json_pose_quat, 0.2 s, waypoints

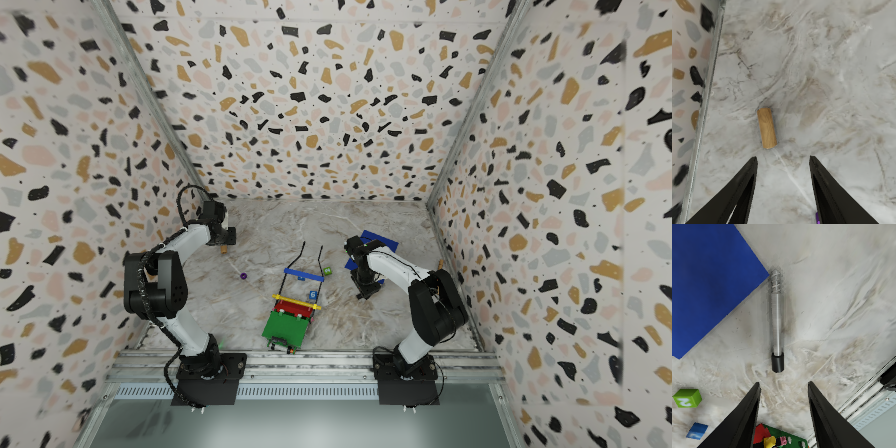R 232 -183 63, -3 -5 -100, -89 -45 5, 49. L 428 359 96, 47 17 -87, 16 -98 -10, 53. Camera -133 -52 872, 64 -3 -76, 0 -100 4
{"right": {"position": [0.232, -0.183, 0.063], "rotation": [0.031, 0.852, -0.523, 0.001], "gripper": 0.049}, "left": {"position": [0.428, 0.359, 0.096], "rotation": [0.069, -0.964, -0.066, -0.247], "gripper": 0.053}}

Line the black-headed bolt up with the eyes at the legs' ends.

{"right": {"position": [0.234, -0.177, 0.064], "rotation": [-0.006, 0.855, -0.518, -0.015], "gripper": 0.048}, "left": {"position": [0.431, 0.377, 0.073], "rotation": [0.049, -0.959, -0.116, -0.254], "gripper": 0.054}}
